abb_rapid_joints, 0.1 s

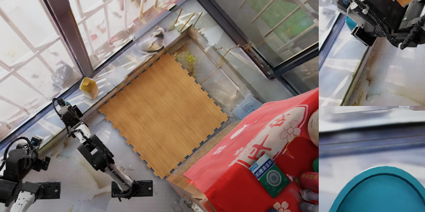R joints 41 136 77 8 3 4, 413 117 186, 51 37 -77, 59 -81 0, 54. L joints -15 47 63 -67 6 7, 199 161 500, 57 -26 -78, -41 -91 0, 93. Camera 166 -190 1747, 17 -12 -98, -1 -99 12
T_ROB_R: MoveAbsJ [40.7,136.3,76.9,8.5,3.3,3.9], vmax, fine, tool0;
T_ROB_R: g_MoveTo 54.3;
T_ROB_L: MoveAbsJ [-14.8,47.1,62.9,-67.3,5.9,7.3], vmax, fine, tool0;
T_ROB_L: g_MoveTo 93.4;

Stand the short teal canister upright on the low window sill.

T_ROB_R: MoveAbsJ [40.7,136.3,77.1,7.8,3.6,4.2], vmax, fine, tool0;
T_ROB_R: g_MoveTo 86.2;
T_ROB_L: g_MoveTo 94.0;
